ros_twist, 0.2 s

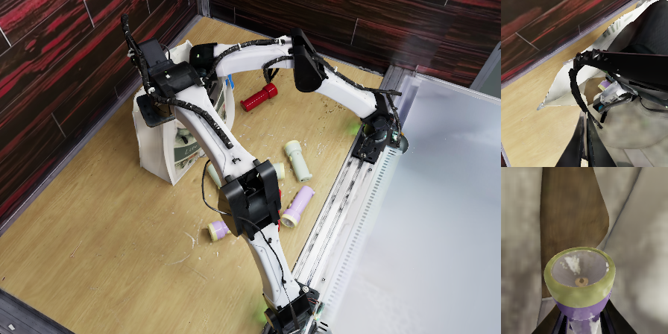R 482 -62 74, 29 -2 -96, 93 22 28, 35. L 453 67 252, 49 -24 -84, -54 -84 -7, 3. Camera -17 518 969, 25 -48 -84, -89 -46 0

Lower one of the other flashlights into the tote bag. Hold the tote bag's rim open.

right_twist: {linear: {x: 0.000, y: -0.001, z: -0.003}, angular: {x: 0.00, y: 0.00, z: 0.00}}
right_gripper: {position: 0.000}
left_twist: {linear: {x: -0.001, y: 0.003, z: -0.002}, angular: {x: 0.01, y: 0.05, z: 0.03}}
left_gripper: {position: 0.000}
